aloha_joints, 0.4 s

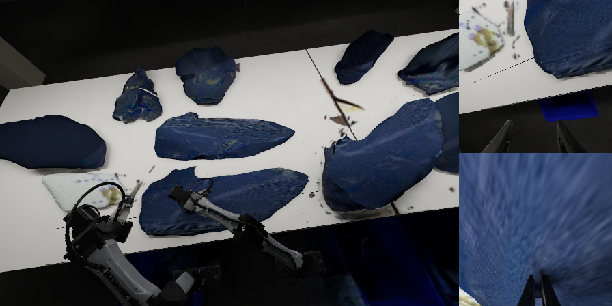R joints 55 149 135 -56 2 117, 336 244 32, 22 26 -94, -85 -43 -32, 9. L joints 43 86 95 -78 -1 67, 234 450 262, 26 26 -93, -35 -87 -34, 46. Camera 119 14 967, 45 -1 -89, -13 -99 -6
[0.751, 1.498, 1.653, -1.357, -0.011, 1.161, 0.50, 0.964, 2.606, 2.358, -0.977, 0.026, 2.037, 0.10]

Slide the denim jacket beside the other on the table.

[0.757, 1.491, 1.495, -1.299, -0.013, 1.113, 0.37, 0.965, 2.600, 2.349, -0.958, 0.015, 2.049, 0.00]
